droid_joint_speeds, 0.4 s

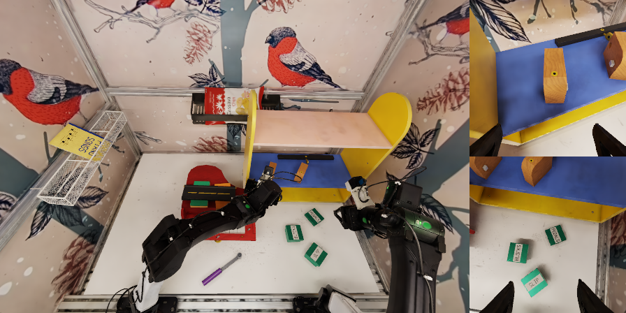R joints -25 63 79 -76 -19 -30, 237 -357 286, 56 9 -82, 17 -99 0, 62. L joints -56 117 94 -8 -31 -16, 398 -116 202, 84 -29 -46, -34 -94 -4, 89. Camera -50 21 875, 67 -1 -75, 0 -100 2

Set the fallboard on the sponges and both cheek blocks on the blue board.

[0.00, 0.00, 0.00, 0.00, 0.00, 0.00, 0.33, -0.01, -0.88, -0.60, -0.54, 0.04, -0.19, 0.05]
